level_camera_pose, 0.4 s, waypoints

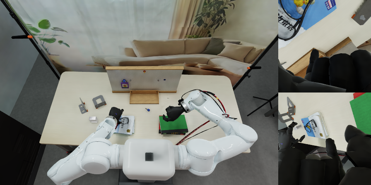R 171 1088 481, -21 96 17, 92 13 36, 31, tips -8 -133 192, -6 -170 191, -20 -127 109, -5 -129 101, 11 -124 92. L -184 1168 504, 15 98 11, -9 -9 99, 67, tips -46 93 193, -41 171 192, -34 122 110, -15 126 104, -3 128 97. Camera 1277, -2 85 52, 100 2 0
R543772370479596517592513536031t500500500i500500500m500500500r500500500l500500500 L454792376515598511491491599067t500500500i500500500m500500500r500500500l500500500

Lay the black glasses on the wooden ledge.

R543772370479596517592514536035 L454795373516598510486492599071
